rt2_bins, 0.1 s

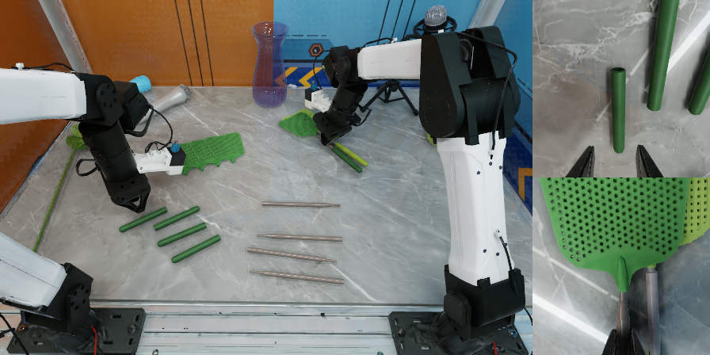R 464 -151 21, 20 14 -97, 54 -84 -1, 9. L 222 260 62, -1 0 -100, -83 -55 1, 31. Camera -157 -1 541, 68 1 -73, 1 -100 0

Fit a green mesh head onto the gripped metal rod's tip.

0 128 128 128 128 128 128 196 128 128 128 128 128 128 169
